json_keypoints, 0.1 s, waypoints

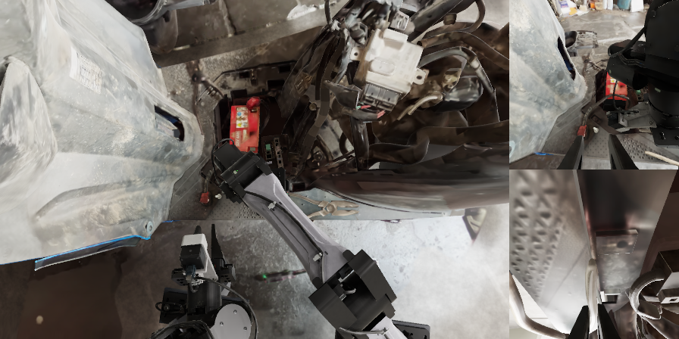R 301 50 45, 5 -36 -93, 99 10 2, 9. L 199 193 205, 90 20 -38, 20 -98 -2, 25. Camera 236 71 785, 16 8 -98, 12 -99 -6
{"right": {"points": [294.5, 93.8, 156.6, 286.5, 48.7, 44.8, 315.2, 51.7, 45.2]}, "left": {"points": [90.6, 169.1, 249.8, 203.8, 170.6, 204.0, 194.5, 215.1, 205.1]}}

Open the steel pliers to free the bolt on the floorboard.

{"right": {"points": [297.0, 97.0, 151.8, 283.1, 54.4, 38.4, 326.3, 58.5, 39.8]}, "left": {"points": [90.8, 168.8, 249.8, 203.9, 170.8, 203.5, 194.5, 215.3, 204.9]}}
